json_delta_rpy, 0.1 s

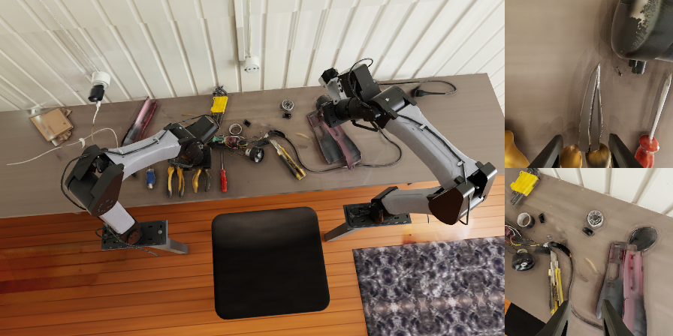R 279 -227 207, 41 32 -85, 41 -90 -14, 31. L 211 170 29, 2 -7 -100, -3 -100 7, 45. Camera -148 14 1011, 32 -2 -95, -8 -100 -1

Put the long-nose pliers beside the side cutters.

{"right": {"position": {"x": 1.2, "y": -3.0, "z": -0.1}, "rotation": {"roll": -1.0, "pitch": -0.6, "yaw": -0.1}}, "left": {"position": {"x": -0.4, "y": 0.5, "z": -0.3}, "rotation": {"roll": 0.1, "pitch": 0.0, "yaw": -0.2}, "grip": 0.00}}
